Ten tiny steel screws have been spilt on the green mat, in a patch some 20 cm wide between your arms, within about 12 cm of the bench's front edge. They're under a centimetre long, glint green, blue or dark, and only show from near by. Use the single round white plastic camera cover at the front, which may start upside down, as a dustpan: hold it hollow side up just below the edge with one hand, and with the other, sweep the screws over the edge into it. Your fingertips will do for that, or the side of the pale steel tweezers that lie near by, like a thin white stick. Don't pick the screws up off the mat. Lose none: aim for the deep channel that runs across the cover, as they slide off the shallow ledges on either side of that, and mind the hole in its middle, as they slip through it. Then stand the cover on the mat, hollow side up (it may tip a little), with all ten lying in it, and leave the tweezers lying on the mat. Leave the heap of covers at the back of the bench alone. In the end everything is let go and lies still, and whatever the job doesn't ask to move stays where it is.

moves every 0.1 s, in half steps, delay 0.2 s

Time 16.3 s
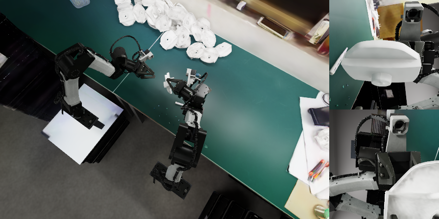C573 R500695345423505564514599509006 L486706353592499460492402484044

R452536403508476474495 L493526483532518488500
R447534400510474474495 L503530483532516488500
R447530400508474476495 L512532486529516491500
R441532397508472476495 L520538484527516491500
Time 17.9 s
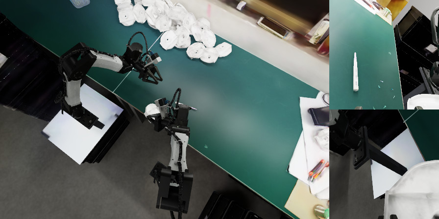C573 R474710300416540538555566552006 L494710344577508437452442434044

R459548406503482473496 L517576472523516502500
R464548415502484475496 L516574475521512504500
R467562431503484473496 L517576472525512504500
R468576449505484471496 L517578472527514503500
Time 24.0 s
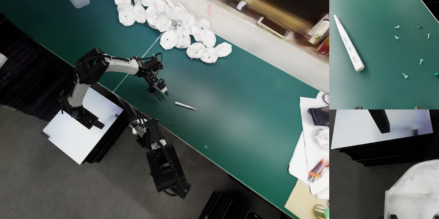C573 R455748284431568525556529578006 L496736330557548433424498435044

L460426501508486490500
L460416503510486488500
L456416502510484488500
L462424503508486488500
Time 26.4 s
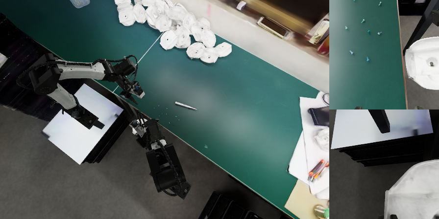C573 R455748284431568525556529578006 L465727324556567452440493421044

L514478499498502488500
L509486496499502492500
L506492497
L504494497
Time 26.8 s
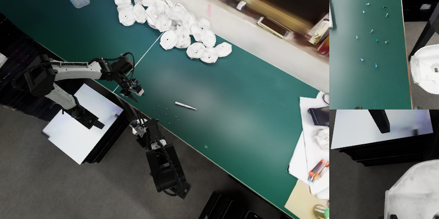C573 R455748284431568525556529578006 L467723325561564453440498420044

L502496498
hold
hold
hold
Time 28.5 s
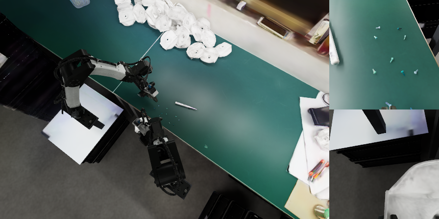C573 R458749287431567526557529577006 L489734325562547437428501430002

R500508510 L535552500498512488500
R500508510 L512546498499508494500
R500508510 L509540496501506496500
R502506510 L507534495501504496500
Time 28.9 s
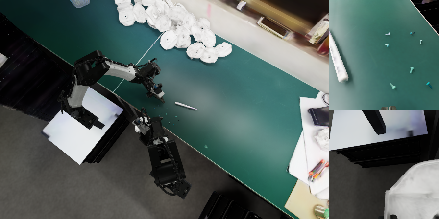C573 R458749287430567526557529577006 L497740325561540432424505435002

R501502506 L503532491
L498530486
L490534479
L481536471497504505500
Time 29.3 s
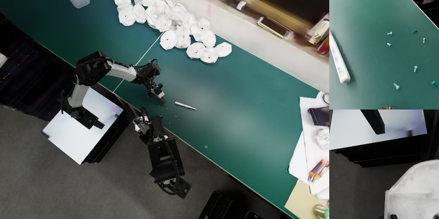C573 R458750289430567526556529577006 L498740325562539432424509436002

L478534467497504507500
L478526467497502505500
L480518467
L480510469
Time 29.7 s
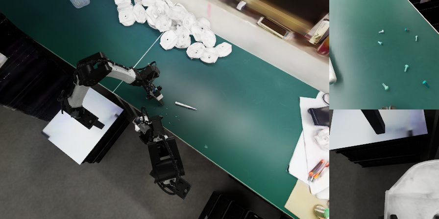C573 R458750289430567525556529577006 L496743322561539431423508437002

L482508469
L482508467
L483506471
L483506473
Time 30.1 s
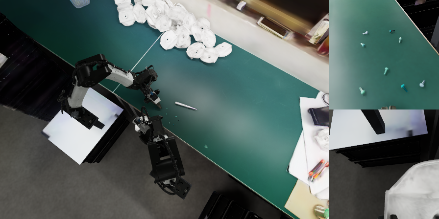C573 R458750289430567525556529577006 L493744317560537429422507438002

L485506474505496503500
L488506476506496501500
L488506478506496501500
L488508480508494501500
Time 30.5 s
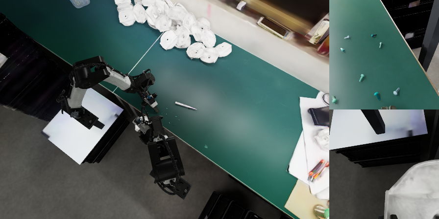C573 R458750289430567525556529577006 L489744312559537428421505439002

L489508482508494501500
L490506479508494501500
L490506479508494501500
L491506483508494501500
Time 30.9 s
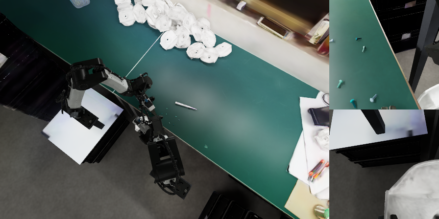C573 R458750289430567525556529577006 L485744307558537428421505439002

L493506485508494499500
L494506487508492499500
L494506487506492499500
L496506487506492499500
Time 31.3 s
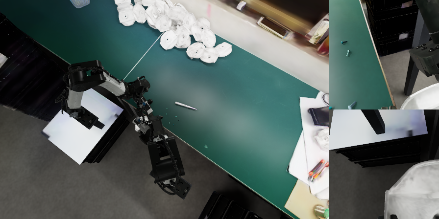C573 R458750289430567525556529577005 L482744303558537428421505439002

L498506486508494499500
L501506492508494499500
L502506498508494501500
L505504503508492499500
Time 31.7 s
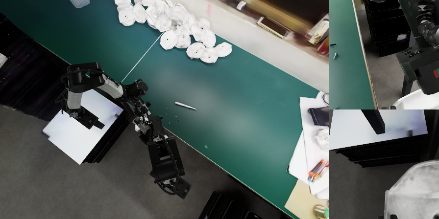C573 R458750289430567525556529577005 L480744299558537427421505439002

L505504505508492499500
L505492503506494501500
L505480505506494501500
L500468522507490503500
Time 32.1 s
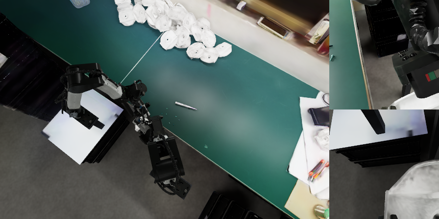C573 R458750289430567525556529577005 L480743298558537428421506439002

L493466540506484509500
L485484564505478517500
L479504577504474524500
L475520576505476526500
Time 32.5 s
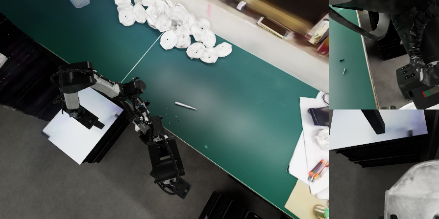C573 R458750289430567525556529577006 L480735300561536429422509438002

L478524559506482523500
L484520548507486517500
L489514543506488513500
L495510540508488511500
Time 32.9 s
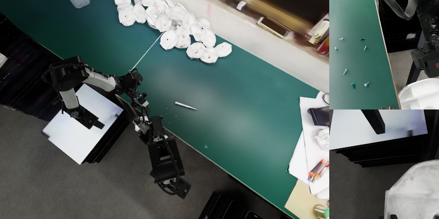C573 R458750289430567525556529577006 L477735310565540435429501430002

L498506537510488508500
L502504534509490506500
L502504534509492504500
L502504536509492504500
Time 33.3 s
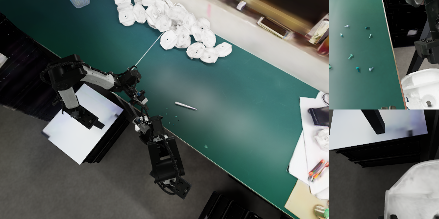C573 R458750289430567525556529577006 L475735314565543438432497427002

L502504536509492504500
L505502530509492504500
L506502523511494502500
L507502519511496502500
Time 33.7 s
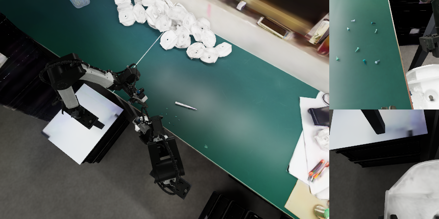C573 R458750289430567525556529577006 L474736317566544439434496425002

L507502517511496502500
L509502517511496502500
L509502519511496502500
L509502515508496501500
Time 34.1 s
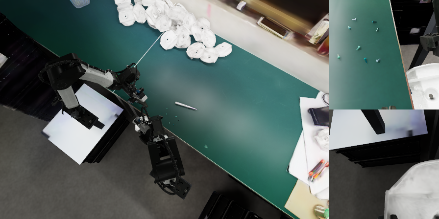C573 R458750289430567525556529577006 L474735318566545440434496425002

L504502509
L499504504
hold
hold
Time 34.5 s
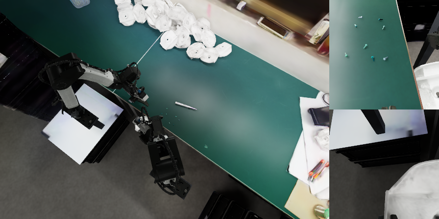C573 R458750289430567525556529577006 L476736320567547443436498424002

hold
hold
R509500494 L528502499499506496500
R518500489 L559504498499510494500
R518500487 L558506496499510494500
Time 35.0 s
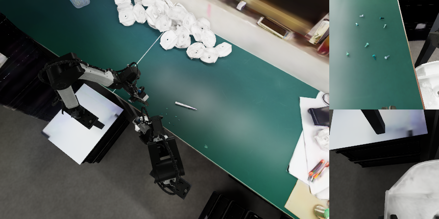C573 R458750289430567525556529577006 L476736320567548443436499423002

R522500478 L563522489495514497500
R527498467 L563532479494516499500
R531498460 L575530478493518497500
R533496458 L577526476491520497500
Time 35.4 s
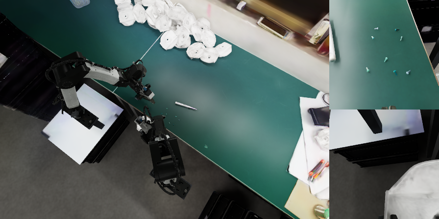C573 R461750289431567526558529576006 L486734323568546443434504425002

R531496458 L577526474491522496500
R529496460 L572530473489522498500
R527496461 L570534469489522498500
R524496463 L567538468490522500500
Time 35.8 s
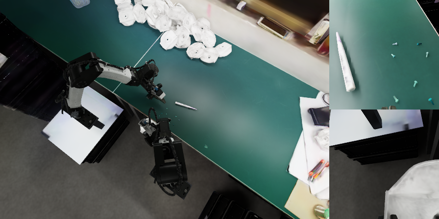C573 R466750286431567526558530576006 L501734323567543439430510429002

R517496469 L544548472488520502500
R508498474 L518562476489516506500
R502498477 L492568477488512510500
R500498480 L488566476490510510500
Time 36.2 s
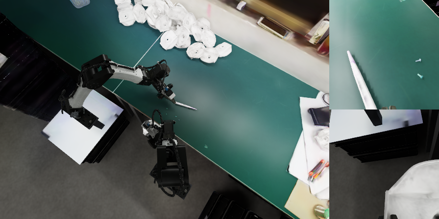C573 R470750283431567526557530576005 L513736323565540435426513434002

R500498478 L487552474489508506500
R500498478 L487542472491508504500
R501498482 L484536466491508504500
R500498490 L479538461491508504500
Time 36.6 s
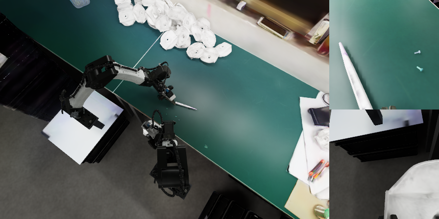C573 R470750282431567526557529577005 L513740323563541434425511435002

R499498496 L474538456491508506500
L473532452491508506500
L475522452491506504500
L477514451492504501500
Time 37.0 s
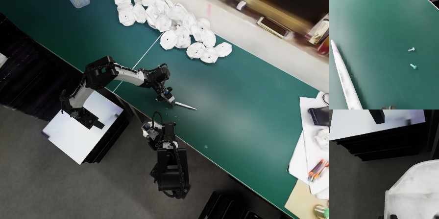C573 R470750281430567525556529577005 L511742320562542433424510436002

L477508453492504499500
L475508452494504501500
L475508452494502503500
L473508454494502503500
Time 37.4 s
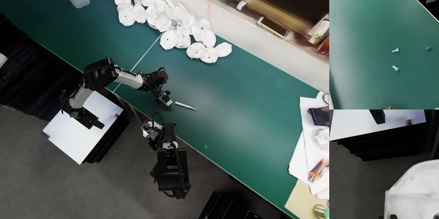C573 R470750281430567525556529577005 L508744316561540432423510437002

L473508454495502505500
L476510456
L476508458
L476508460
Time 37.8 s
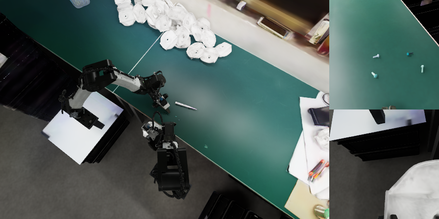C573 R470749281430567525556529577005 L504744311560539431422509437002

L476508460
L478506459
L478506459
L476508460
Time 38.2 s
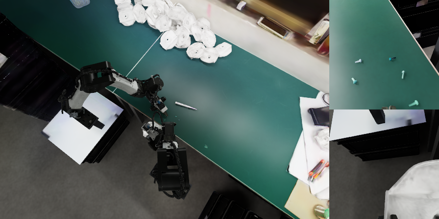C573 R470749281430567525556529577005 L501744306560539430422508438002

L477508461
L477508461
L477506463
L477506463
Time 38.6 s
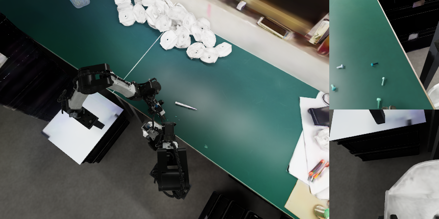C573 R470749281430567525556529577005 L498744302560539430422508438002

L480508465
L480508465
L480506467
L478508465
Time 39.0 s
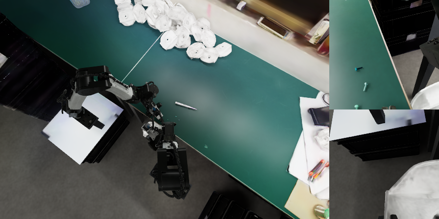C573 R470749281430567525556529577005 L496744298560540430422508438002

L478508465
L480506467
L483506475
L486506480
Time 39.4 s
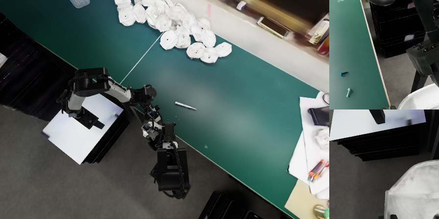C573 R470749281430567525556529577005 L493744294560539430422508438002

L489506486
L489504486
L492492487
L492478487
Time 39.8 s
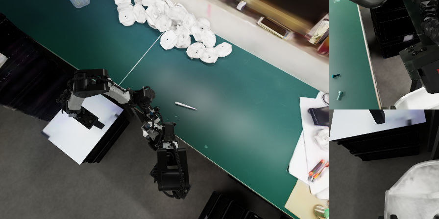C573 R470749281430567525556529577006 L492744292560540430422508438002

L487466506499494504500
L482460526497490509500
L474476549497484515500
L471496564498480521500
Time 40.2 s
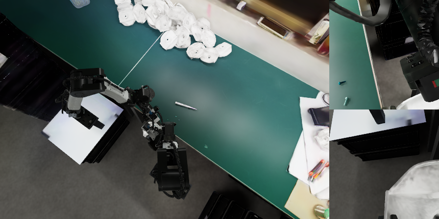C573 R470749281430567525556529577006 L493739292561539431423510437002

L467516563496480523500
L468524546496484523500
L471522532497488519500
L476518525499490514500
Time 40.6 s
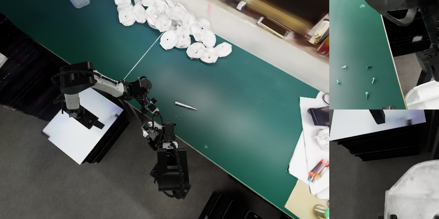C573 R470749281430567525556529577006 L491734303566541437429506430002

L480514522498492513500
L481512520500494510500
L482512515500494510500
L484510515499494508500
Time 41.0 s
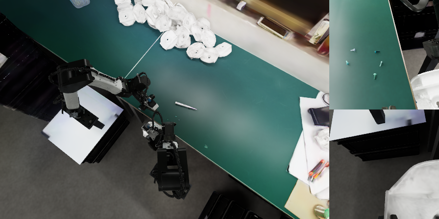C573 R470749281430567525556529577006 L489735308567544440432502426002

L486508515499496506500
L486508515499496506500
L488508510
L490506502
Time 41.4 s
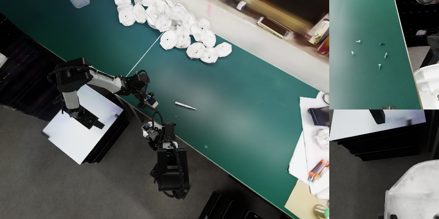C573 R470749281430567525556529577005 L488735311567546442435499424002

L493504497
L495504497
L495502497
L495502497
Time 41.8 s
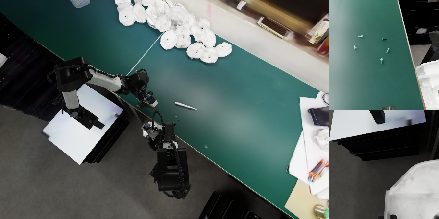C573 R470749281430567525556529577005 L487736312567547442435498424002

L495502497
L495504497
L495504497
L495504497
L498504498
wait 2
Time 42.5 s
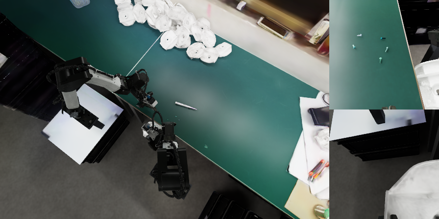C573 R470749281430567525556529577006 L487736312566548442435498424002

hold
R507500495 L528504487501504496500
R515500491 L555506476501510492500
R516500489 L565506476500512490500
R517502483 L584512471500514488500
R518502476 L586514468498516488500
R523502471 L595516463498518486500
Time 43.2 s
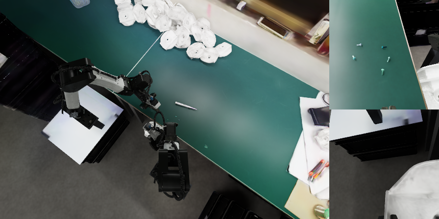C573 R472749281431567527558529577006 L492736310566546440433500426002

R516500475 L570512469498516490500
R517500471 L567512466496518489500
R519500468 L571514463496520489500
R519502470 L565518466494518491500
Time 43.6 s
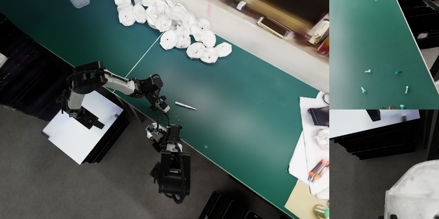C573 R476749279432567527558528576006 L504737306564544437428505430002

R515502471 L538534473495514497500
R513502473 L514546485494512503500
R508500476 L506550491494508503500
R501498482 L504548491494508503500
